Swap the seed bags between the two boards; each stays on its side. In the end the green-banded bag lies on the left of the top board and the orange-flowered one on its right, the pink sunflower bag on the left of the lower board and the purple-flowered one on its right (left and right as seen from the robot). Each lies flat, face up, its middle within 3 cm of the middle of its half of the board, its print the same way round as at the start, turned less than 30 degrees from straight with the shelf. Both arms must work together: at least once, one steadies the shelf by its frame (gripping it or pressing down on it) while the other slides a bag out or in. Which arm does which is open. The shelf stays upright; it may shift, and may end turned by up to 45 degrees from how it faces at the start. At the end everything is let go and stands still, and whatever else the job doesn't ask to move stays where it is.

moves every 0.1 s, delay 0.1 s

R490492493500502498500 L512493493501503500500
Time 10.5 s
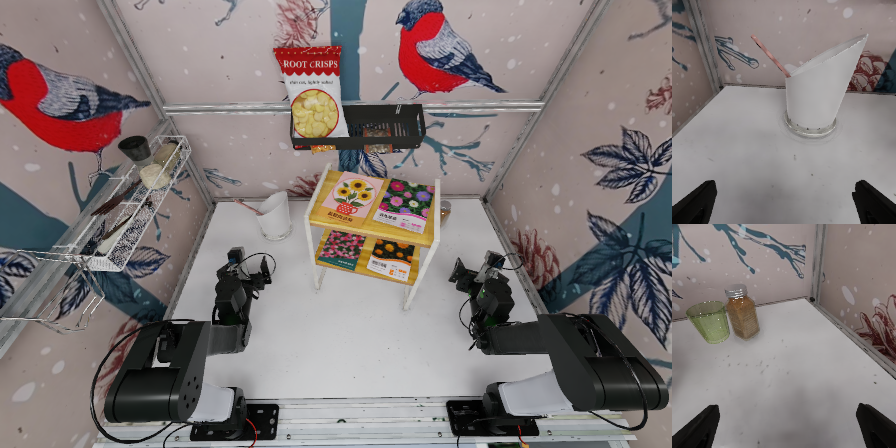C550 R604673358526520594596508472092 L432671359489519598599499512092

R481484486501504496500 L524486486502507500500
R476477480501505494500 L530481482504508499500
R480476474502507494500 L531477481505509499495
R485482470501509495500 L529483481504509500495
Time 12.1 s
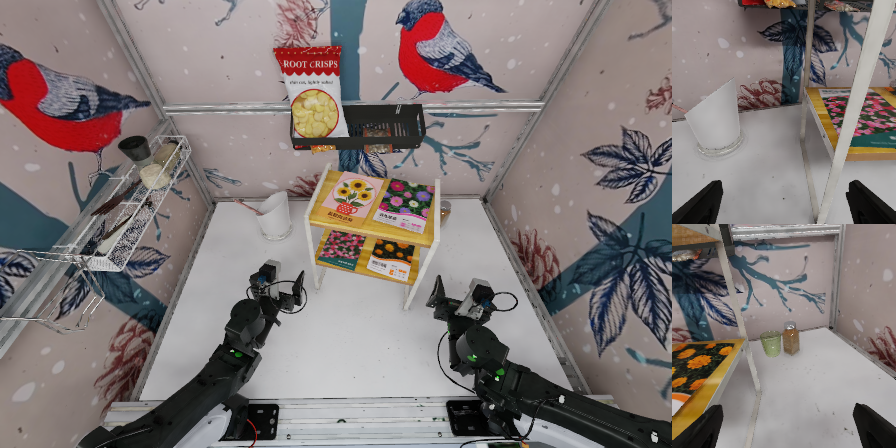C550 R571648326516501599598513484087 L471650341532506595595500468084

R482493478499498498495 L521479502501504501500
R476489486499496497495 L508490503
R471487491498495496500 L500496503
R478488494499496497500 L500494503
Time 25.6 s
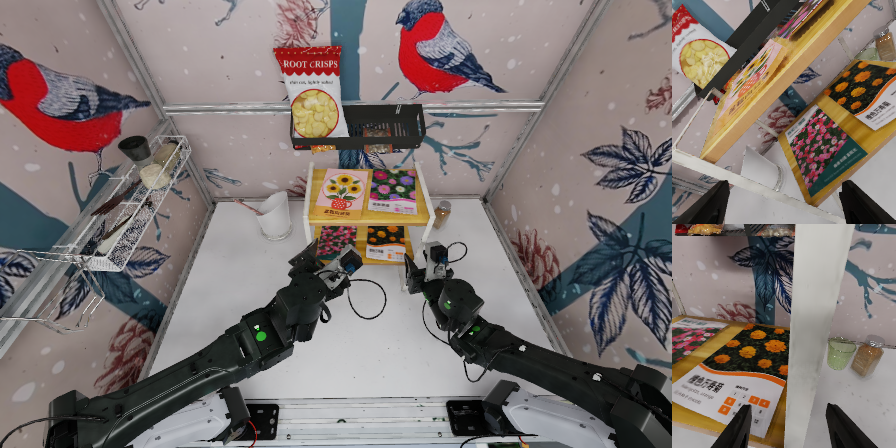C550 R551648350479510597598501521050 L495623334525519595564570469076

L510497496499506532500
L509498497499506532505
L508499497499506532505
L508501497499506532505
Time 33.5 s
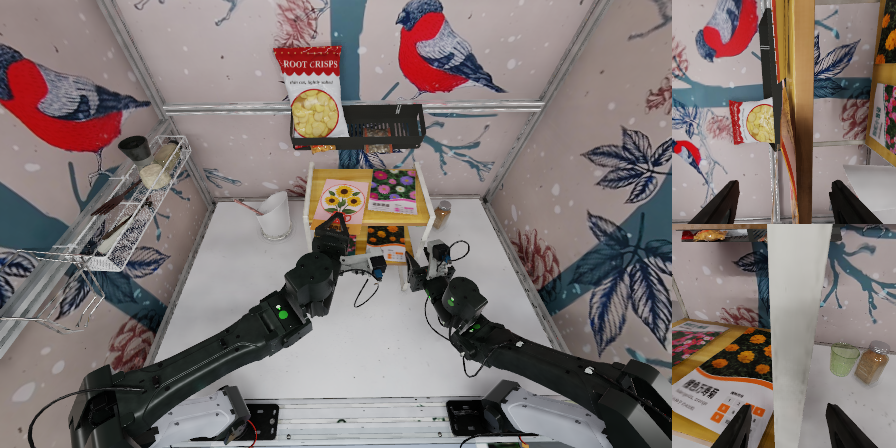C550 R552648352476507597597501524050 L501613344524502597496600499061

L499504498
L499502498
hold
L499498499
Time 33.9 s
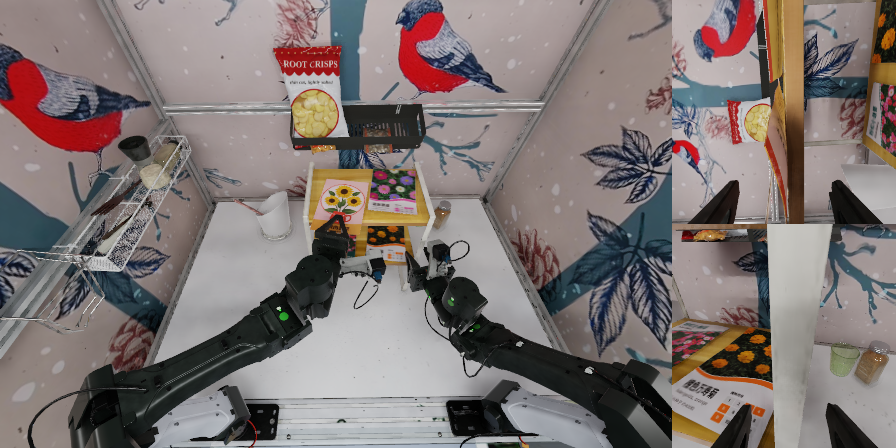C550 R552648352476507597597501524050 L501614344524502597496600499061

hold
hold
hold
R500499500500500500460 L500500499500500500460
R500499500500500500460 L500500499500500500460
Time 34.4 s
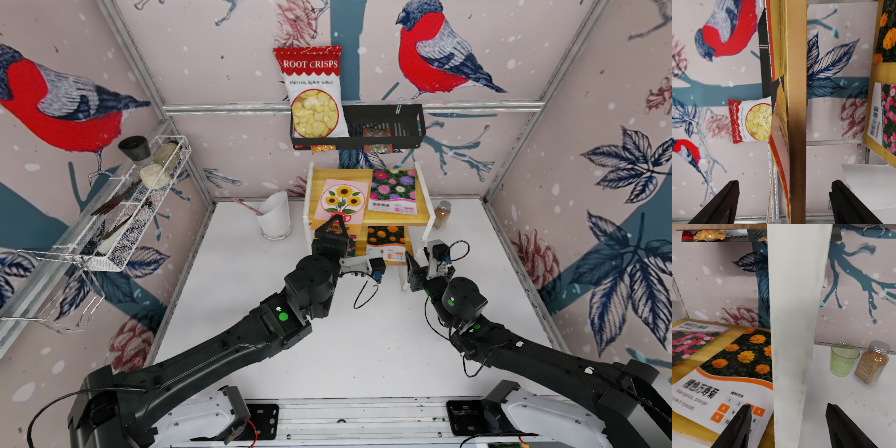C550 R552648352476507597597501524031 L501614344524501597497600499043

R500499500500500500476 L500500499500500500460
L500500499500500500478
L500501500500500500491
hold
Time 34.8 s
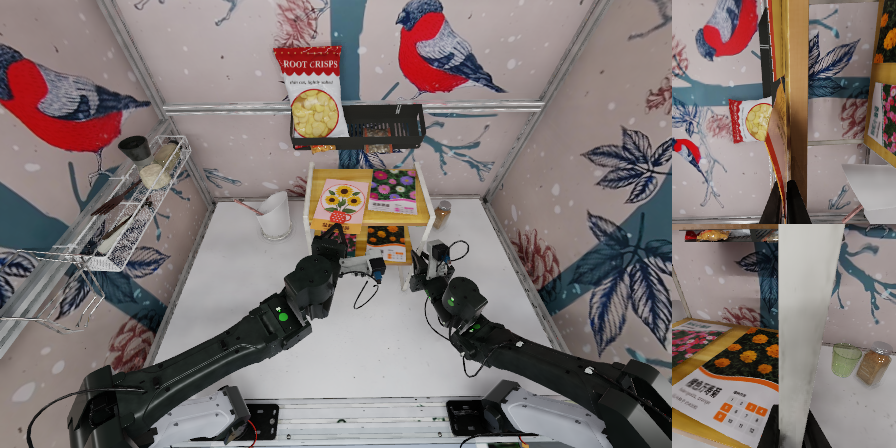C550 R552648352475507597597501525012 L501614344524501597497600499003

hold
hold
L499501490499498500498
L499501479498496501498
L498501471497494501498
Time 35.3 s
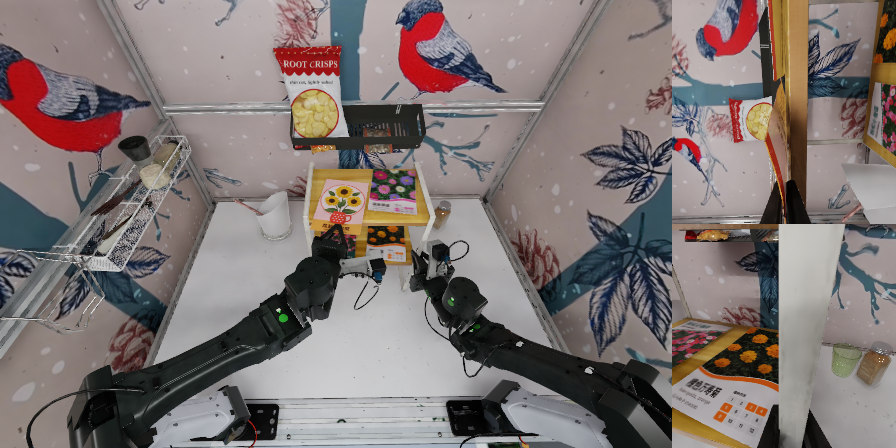C550 R552648352475507597597501525012 L502613339524501597497600500003

L495502470496493501498
L491505472495491502498
L490506472495490502498
L490494473497491502498
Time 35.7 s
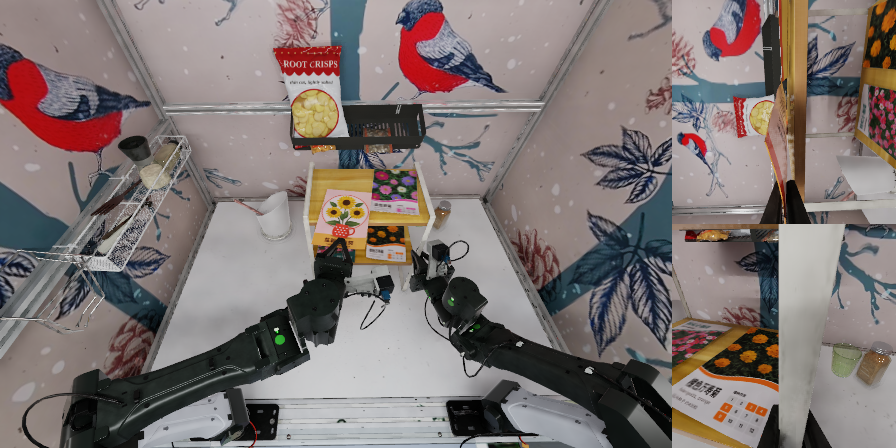C550 R552648352475507597597501525012 L502612328520503598498600498003

L490481475498491502498
L488468479500493502498
L486458482502494500498
L486466487502495500498
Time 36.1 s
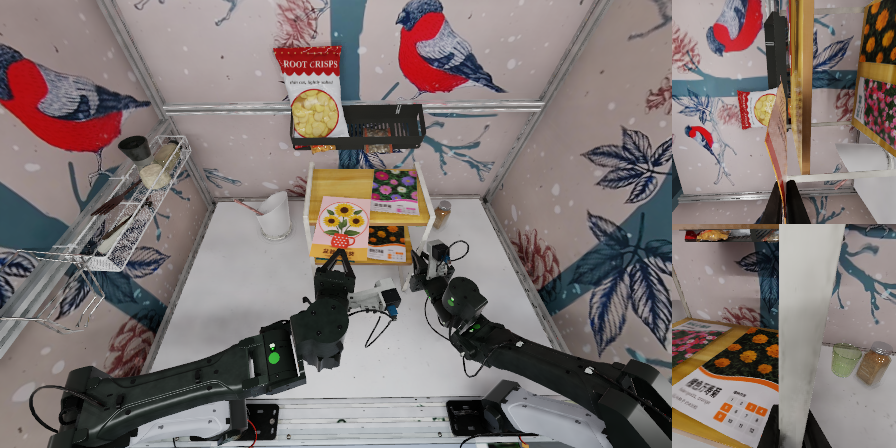C550 R552648352475507597597501525012 L501605321517502599498600498003

L477472492502497502498
L469476495501499504498
L473482497501500504498
L469485501501501503498
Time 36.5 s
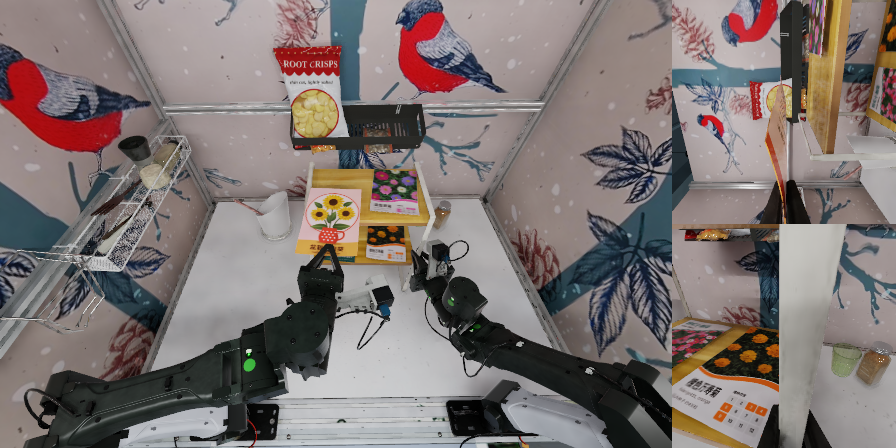C550 R552648352475507597597501525012 L493596318515499599500600501003

L466490506501502503498
L463495508500503505498
R501500500500501501523 L463498507500505505498
R501500500501501501524 L467503506499507506498
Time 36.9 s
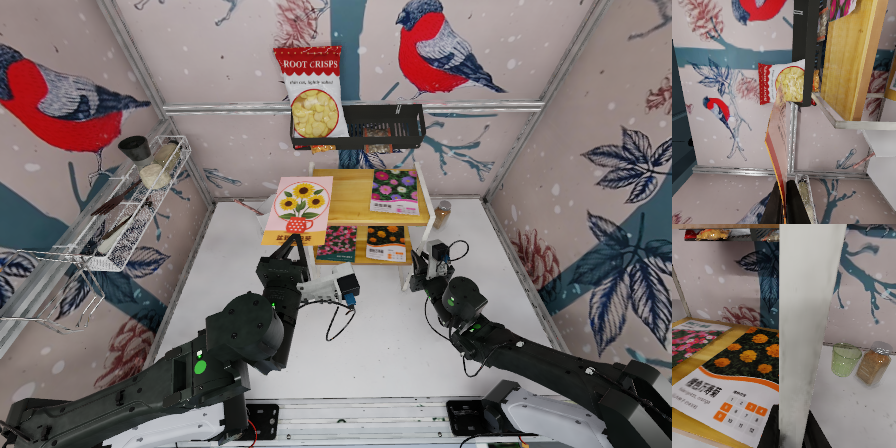C550 R552648352476507597597501524019 L478590320512496599504600504003

R500500499501500501515 L473508507498508508498
R499500489501498501513 L476509507497510508498
R501500479500497501513 L477509507497511507498
R502502470500497500520 L482510506496512507498
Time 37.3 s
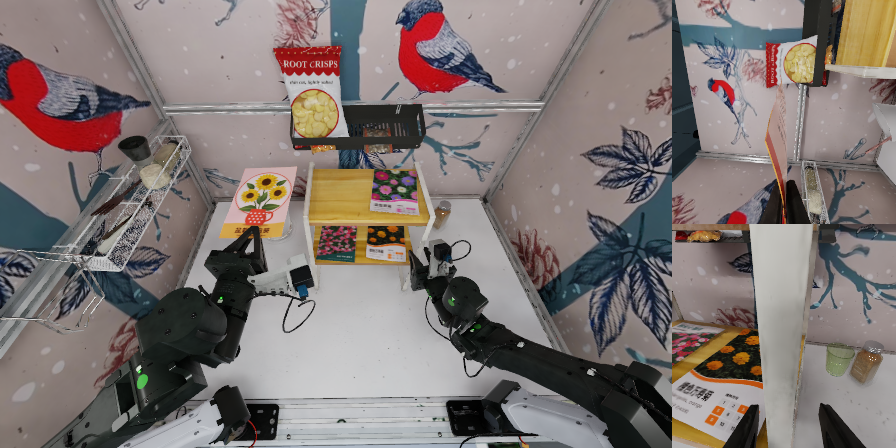C550 R554645351479505598598501521047 L461589322510494599502600506003

R502509466498497499513 L486507504497514505498
R493520470496496490509 L492506502497515503498
R487526474495496482500 L495503502497516502498
R480528480495496475500 L497502501497516501498
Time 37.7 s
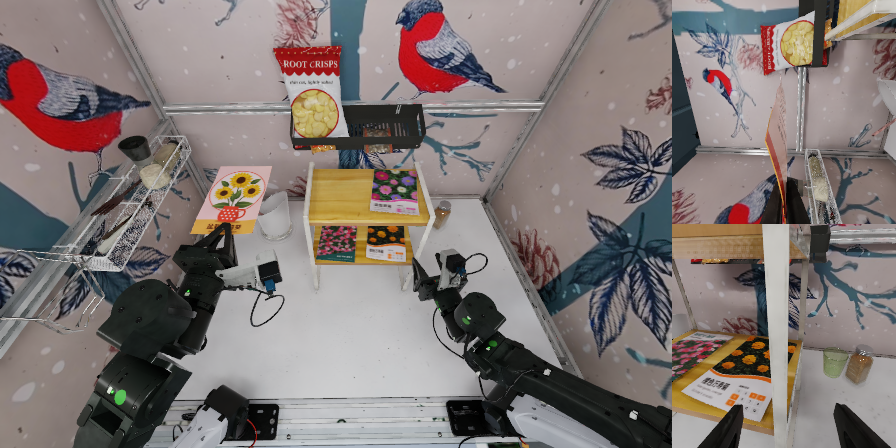C550 R554642341477502597597500523062 L450590325510495599498600505003

R479528483495496470500 L496500500497516500498
R479524488496496469505 L495497499498516499498
R478519492497496469505 L494495500499516498498
R475514495498495470505 L504495500499516498498
